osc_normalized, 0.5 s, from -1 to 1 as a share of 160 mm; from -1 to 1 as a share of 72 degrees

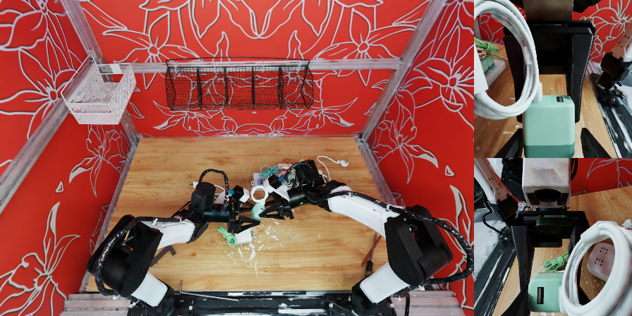R 248 -11 177, -15 93 -35, 97 8 -21, 41. L 238 13 155, 4 -98 -20, -97 -9 21, 57. Camera -134 63 880, 65 1 -76, -1 -100 -1

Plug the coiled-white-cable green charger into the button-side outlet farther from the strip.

[0.045, 0.078, -0.020, -0.030, -0.009, -0.037, 1.00, 0.040, 0.365, -0.017, 0.029, 0.080, 0.013, -0.22]
